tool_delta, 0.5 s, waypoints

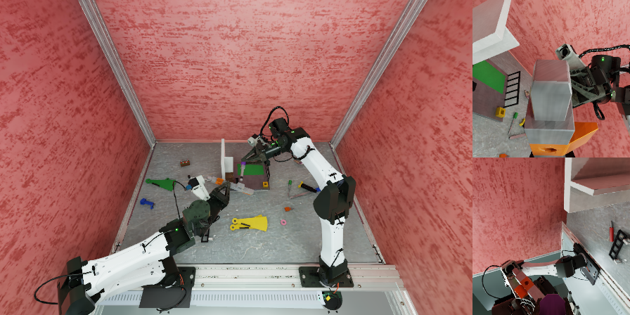R 42 600 486, -91 35 -21, 36 93 0, 17. L -27 602 371, 45 10 89, 40 -91 -10, 16. Camera 892, 1 77 64, 100 -1 0

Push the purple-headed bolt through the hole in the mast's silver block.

R490502508500499501483 L500500500500500500484
